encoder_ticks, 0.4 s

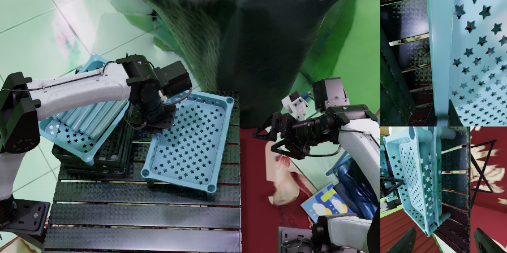R joints 12 71 47 -49 -42 25, 212 -238 137, 7 70 -71, -8 -71 -70, 74. L joints -57 123 108 -71 3 -50, 231 32 98, 0 -9 -100, -12 -99 9, 11. Camera -220 -93 988, 47 5 -88, 11 -99 0
2184,2858,2584,1488,1573,2328,74,1402,3443,3275,1241,2078,1477,11

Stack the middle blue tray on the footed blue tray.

2184,2858,2584,1488,1573,2328,74,1411,3443,3277,1251,2091,1485,0
